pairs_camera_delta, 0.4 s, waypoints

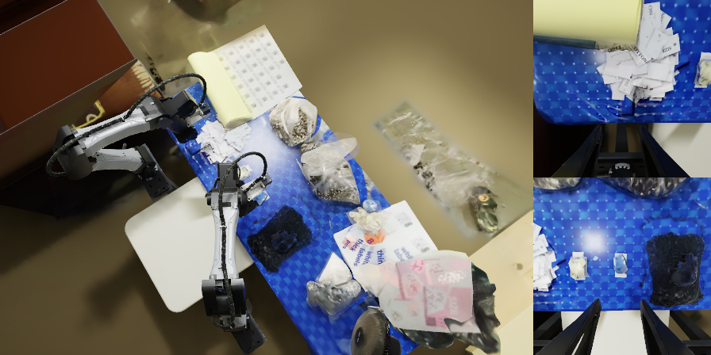R -56 68 1134, 30 5 95, 55 80 -22, 52. L -266 -161 1216, 20 10 98, 56 81 -20, 48. Camera 1256, 0 -24 -97

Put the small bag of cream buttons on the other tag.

R: position x=+0 y=+2 z=-6 rotation rx=+1.0 ry=-0.9 rz=-0.1 grip=-1 | L: position x=+0 y=+0 z=+0 grip=+1
